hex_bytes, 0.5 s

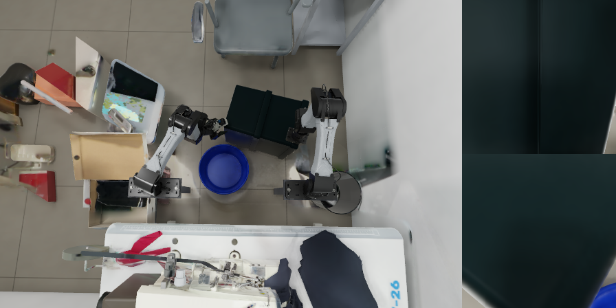R -42 1340 368, 78 57 26, 33 -2 -95, 56. L 337 1269 284, 5 100 -2, 96 -5 -27, 0. Camera 1705, 0 99 16, 100 0 0

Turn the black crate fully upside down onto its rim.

8008007FE7F67F280A824800800800800800800FFF
